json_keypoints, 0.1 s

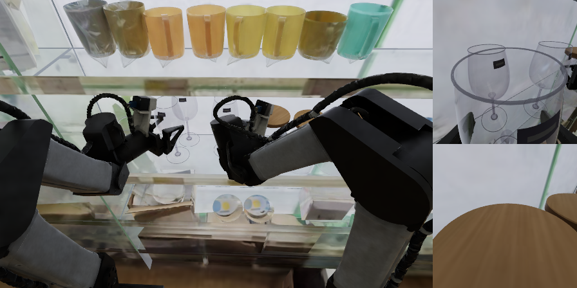R 392 -123 108, 80 -58 -15, -59 -81 2, 88. L 382 150 133, 82 -57 -8, -57 -82 2, 77. Camera -88 0 513, 72 4 -69, 4 -100 -1
{"right": {"points": [296.5, -52.6, 125.0, 424.1, -79.0, 106.4, 360.6, -166.5, 108.6]}, "left": {"points": [284.0, 218.1, 143.2, 354.4, 109.9, 134.0, 409.7, 189.2, 132.1]}}

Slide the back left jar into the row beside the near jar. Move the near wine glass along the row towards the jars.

{"right": {"points": [297.0, -46.5, 131.3, 419.3, -85.4, 116.0, 358.2, -159.1, 114.8]}, "left": {"points": [284.5, 223.9, 144.7, 352.0, 116.3, 134.8, 404.9, 183.5, 135.2]}}
